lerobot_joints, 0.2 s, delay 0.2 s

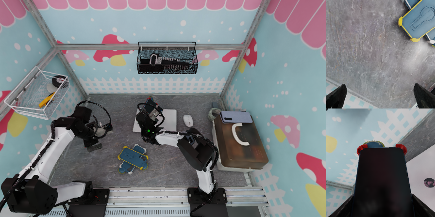R joints 49 112 70 20 40 63, 432 20 173, 95 11 -30, -15 -68 -71, 79. L joints -4 72 66 -69 4 62, 249 276 177, 23 -9 -97, -89 -41 -17, 100. Camera -115 -71 896, 63 -1 -78, -1 -100 1
{"right_j1.pos": 48.6, "right_j2.pos": 112.2, "right_j3.pos": 69.7, "right_j4.pos": 19.8, "right_j5.pos": 39.7, "right_j6.pos": 63.4, "right_grip.pos": 80, "left_j1.pos": -4.0, "left_j2.pos": 72.1, "left_j3.pos": 65.7, "left_j4.pos": -69.4, "left_j5.pos": 4.2, "left_j6.pos": 61.8, "left_grip.pos": 100}

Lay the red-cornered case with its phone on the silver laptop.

{"right_j1.pos": 48.0, "right_j2.pos": 133.7, "right_j3.pos": 105.0, "right_j4.pos": -19.3, "right_j5.pos": 38.0, "right_j6.pos": 42.9, "right_grip.pos": 69, "left_j1.pos": -4.0, "left_j2.pos": 72.1, "left_j3.pos": 65.7, "left_j4.pos": -69.4, "left_j5.pos": 4.2, "left_j6.pos": 61.8, "left_grip.pos": 100}
